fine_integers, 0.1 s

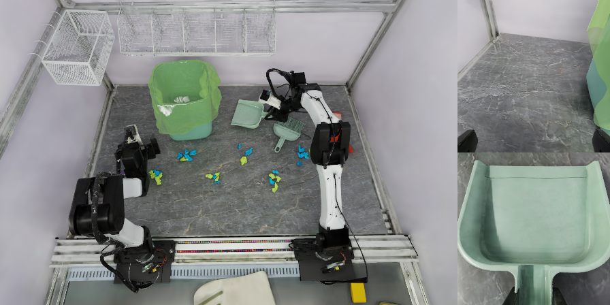R 538 -156 46, 17 61 -77, 96 -28 -1, 26. L 392 353 96, 92 19 -34, 21 -98 2, 90. Camera -124 31 935, 48 -2 -88, -2 -100 1
53837,-15614,4609,-21076,-15656,-7421,2609,39227,35313,9632,-24692,-2764,-17398,8980

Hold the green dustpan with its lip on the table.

53501,-15253,7871,-21559,-15075,-7648,0,39232,35316,9645,-24687,-2765,-17403,8980
